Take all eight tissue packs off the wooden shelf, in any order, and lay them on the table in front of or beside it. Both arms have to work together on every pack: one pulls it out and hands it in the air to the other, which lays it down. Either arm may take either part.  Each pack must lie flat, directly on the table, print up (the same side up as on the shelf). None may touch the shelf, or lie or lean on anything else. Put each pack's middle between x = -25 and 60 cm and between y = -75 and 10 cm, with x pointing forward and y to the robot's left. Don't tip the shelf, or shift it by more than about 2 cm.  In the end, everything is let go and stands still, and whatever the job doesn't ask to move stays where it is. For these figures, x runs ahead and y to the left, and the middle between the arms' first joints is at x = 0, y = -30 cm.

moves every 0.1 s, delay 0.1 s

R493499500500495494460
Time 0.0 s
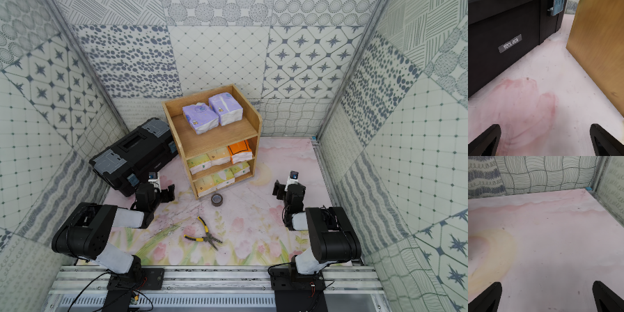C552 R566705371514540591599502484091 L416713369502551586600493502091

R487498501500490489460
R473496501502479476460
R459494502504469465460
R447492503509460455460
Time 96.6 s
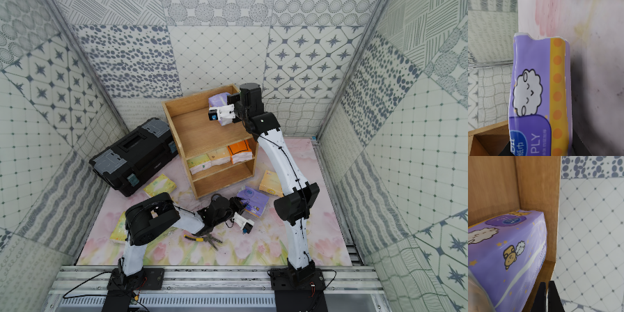C552 R496622413459530586488405527000 L517711347575538554469592477050

R502532495495499497500 L494513493498504505500
R505523489495499497500 L486510489497504506500
R505525488493499496500 L478509485495503508500
R509524481492499496500 L472508480494503510500
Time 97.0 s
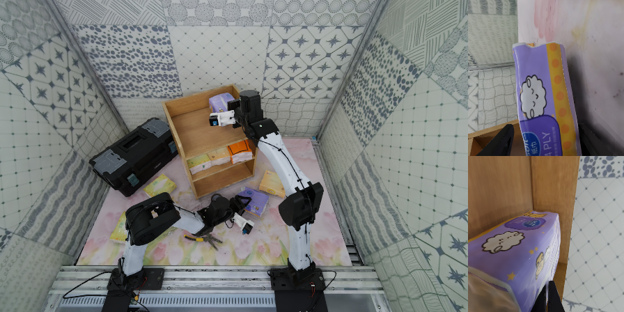C552 R497626412459529586488404527000 L516712346575539553468592477064

R511524475491499496500 L469503479494503510500
R516524467491499496500 L476493484496503507526
R518524462491499496500 L481489487497503506526
R519525459492499496500 L484478489497503505514
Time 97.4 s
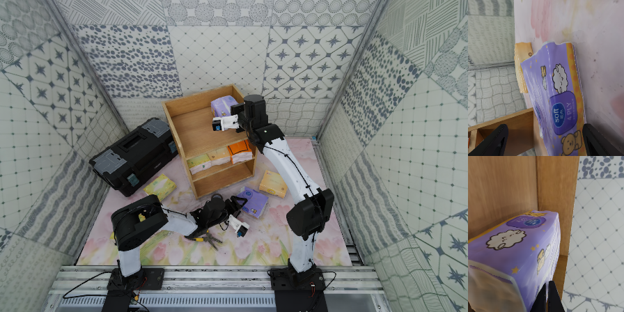C552 R500626404459529586488404527000 L511708342574543552465590476083

R520525458492500496500 L483468488497502505500
R519524459492500496500 L484468489497502505500
R519524460492499496500 L487473490497502505500
R516524464492499496500 L489492493497502506500
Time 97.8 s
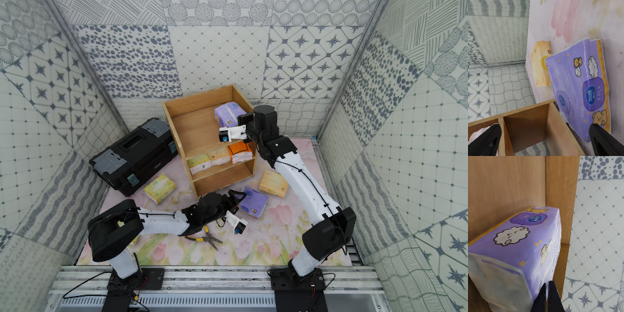C552 R507626391459529586488404527000 L509694341575540552467592477090

R515524467492499496500 L490507493496502507500
R511524476492499496500 L490514494496502507500
R508523482492499496500 L492512494497502506500
R503506492496499498500 L493509494497502505500
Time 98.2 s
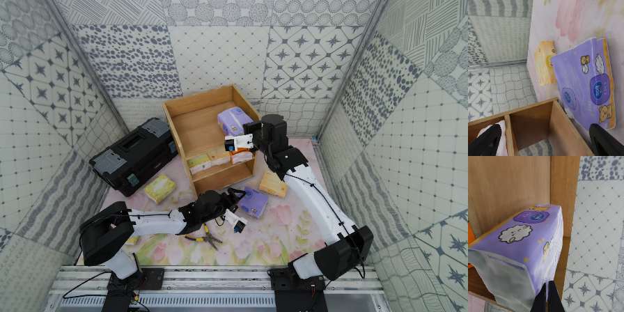C552 R511626382459529586488404527000 L508691341575542552466591476090

R500489498500499500500 L493508494498502505500
R499479500501499500500 L493508495498502504500
R499471501502499501500 L493507496498502504500
R506479485 L493507496498502504500
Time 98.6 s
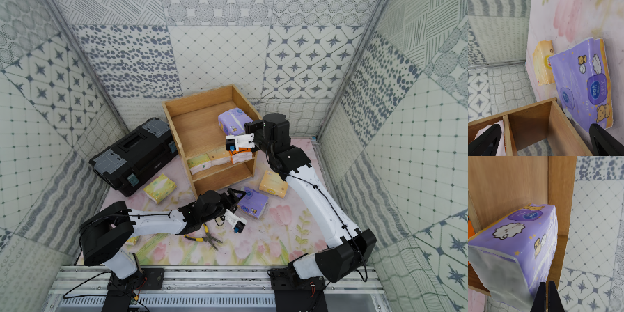C552 R512622381459528587489404526000 L508692341574542552465591476090

R515493468 L493507495498502504500
R522502453 L494507495498502504500
R526499444 L494507495498502504500
R516500461502499500540 L493507495498502504500
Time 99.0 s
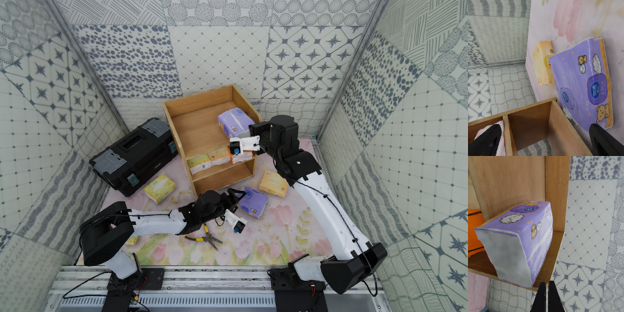C552 R516620375459529587489404526000 L508692341574542552465591476090

R506509481502498501540 L493507495498502504500
R497522501504498502540 L493507495498502504500
R492528510507498503540 L493507495498502504500
R492520510513498506540 L493507495498502504500
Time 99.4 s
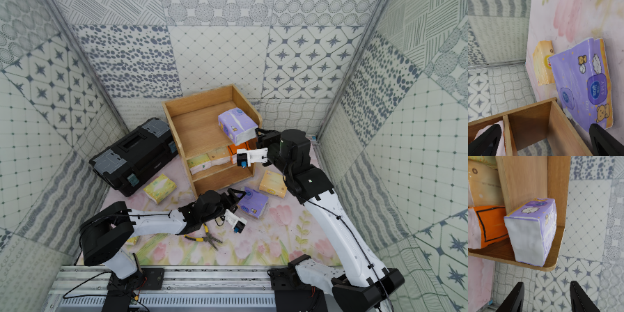C552 R520624365460527587490404525053 L508692341574543551465590476090

R493504508519498508528 L494506495498502503500
R495488505521498509511 L496504496499502502500
R496480504520498509500 L496505497
R497484501513498506500 L496505498
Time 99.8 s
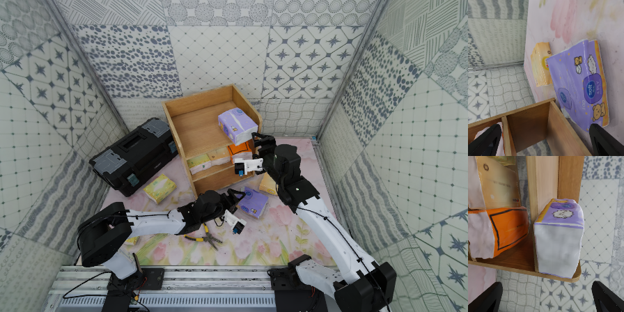C552 R519635368459519589493402518090 L508692340574544550463590476090

R497494498505498502500 L496505498
R498496497 L496505498
R498497496 L496505498
R498496496 L496505499
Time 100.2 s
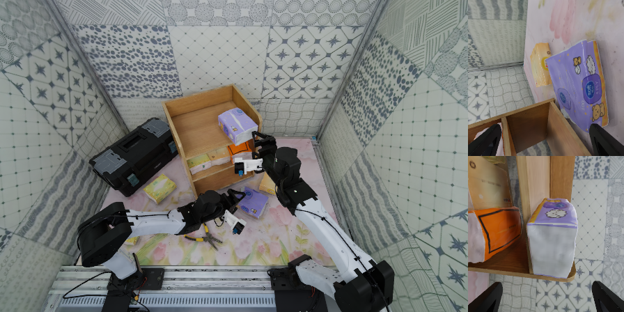C552 R519634369459514590495401513090 L508692340575544550463590476090

R498497496 L497504499
R498497496 L498503500
R498497497 L498502499
R498497497 L499502499
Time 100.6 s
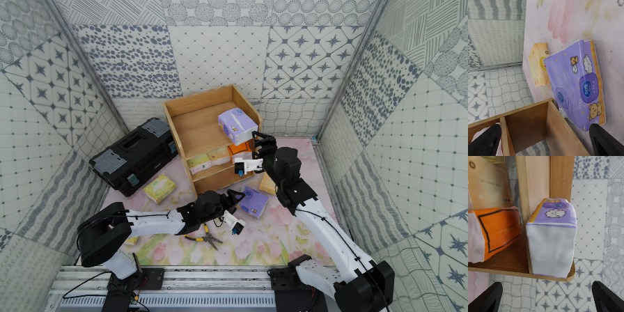C552 R519634369459513590495401513090 L507693340574545549462589475090

R498497497 L499502500
R498497497 L499502500
R498497497 L499502500
R498497497 L499502500
R498498498 L499502500
L499502500
L499502500
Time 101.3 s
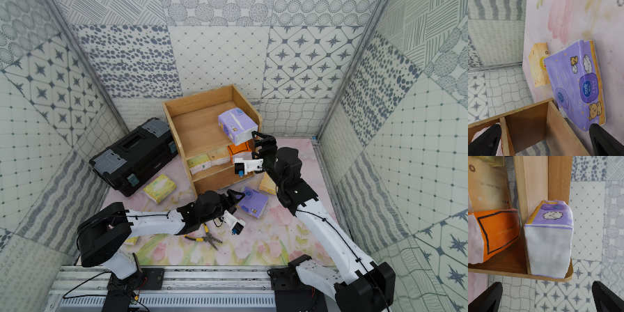C552 R519633368457513590495401512090 L507693340574545549462589475090

L499502499
hold
hold
hold
hold
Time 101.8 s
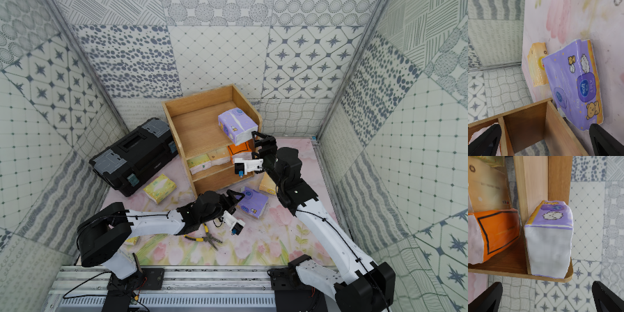C552 R519633368457513590495401512090 L507694339574546549462589475090

R498492502499500499460 L490494496
R497484505497500498460 L480488493501500498500
R495466511494500497460 L458476485503499496500
R493454516492500496460 L443465480505499493500
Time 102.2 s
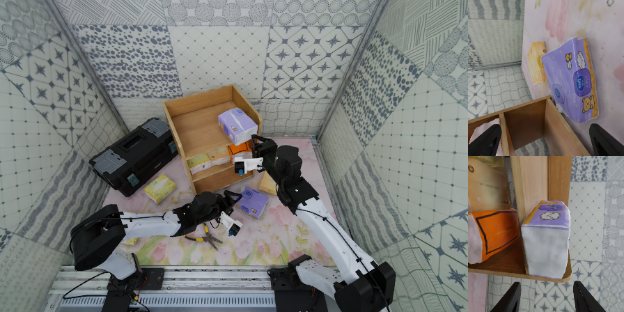C552 R518632368457514589495401513051 L504693338574546549462589475090

R493461514490500495460 L430459475506499492500
R495479510488500494475 L426456473506500492500
R497503505488500494494 L428462472504501493500
R498515502490501495500 L431470470502502496500
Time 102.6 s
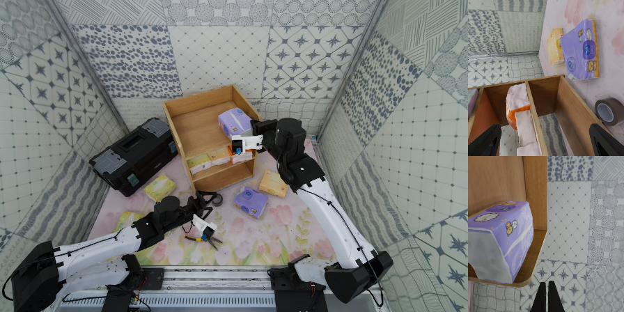C552 R516612373457516589494401515000 L478674331577529557476596483090

R499518501492501496500 L447488473499503500500
R499512501495501497500 L463501476495505503500
R498508501497500498500 L485514483493506505500
R498506502498500498500 L497519489491506506500
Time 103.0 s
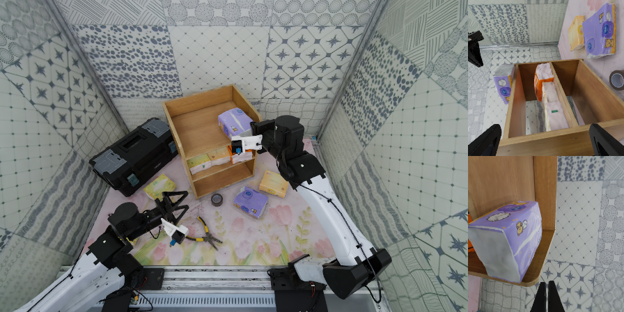C552 R516615373458522588492402520000 L459662325577518561484598491090

R498505502 L503512492494505504500
R498505502 L503506495497503502500
R498505502 L503501498
R499505502 L502499499
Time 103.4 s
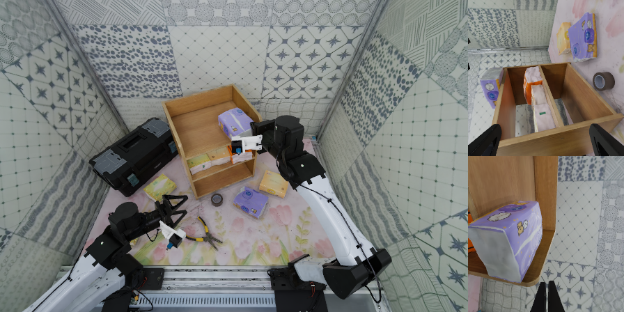C552 R516615373458522588491403521000 L458666323579524557480597487090

R499505502
R498505502
R499505502
R499505502 L502499500
R499505502 L502499500
R499505502 L502498500
R499505502 L501498500
R498504502 L501498500
R498503502 L502498500
L501498500
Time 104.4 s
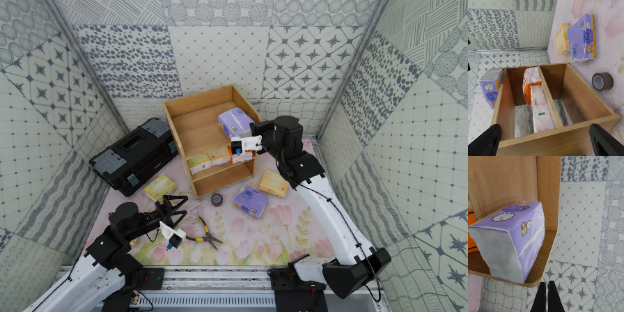C552 R516616373458524587490403522000 L458667323579525557480597486090

R500498500 L501498501
R500497500 L501498501
R500497500 L501498500
R500497500 L501498501
R500497500 L501498501
R500497500 L501498501
R500497500 L501498501
R500497500 L501498501
R496498508 L501498501
R493499516499500500500 L501498501
R487502530498500499500 L501497500
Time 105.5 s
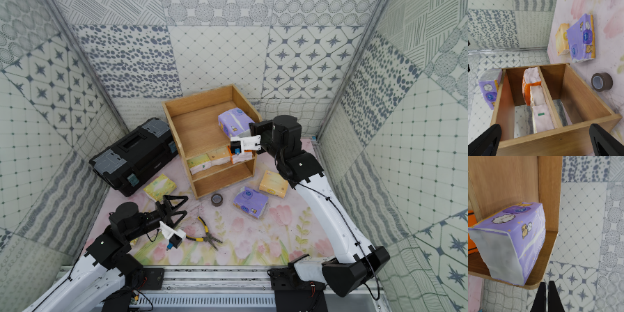C552 R515616374458524587490403522000 L458667323579525556479597486090

R482506539497500499500 L501496500
R483509537497500499500 L500496500
R486511530 L500496500
R494521514496500498500 L500496500
